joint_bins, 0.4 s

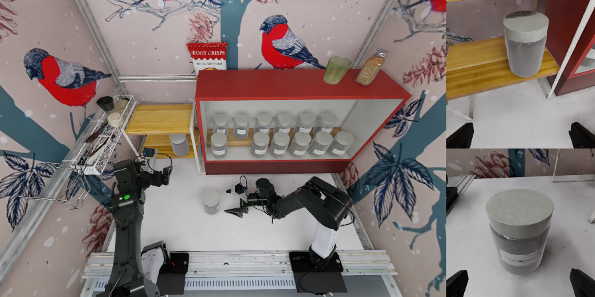R joints 41 107 32 53 -43 -15, 232 41 89, 8 96 -28, 100 -9 -2, 91. L joints 19 52 46 -25 29 17, 310 324 260, 87 -22 -44, -25 -97 -2, 91. Camera -123 66 883, 65 0 -76, -1 -100 0

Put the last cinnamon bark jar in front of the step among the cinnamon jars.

128 128 128 128 128 128 255 124 126 127 129 107 115 255
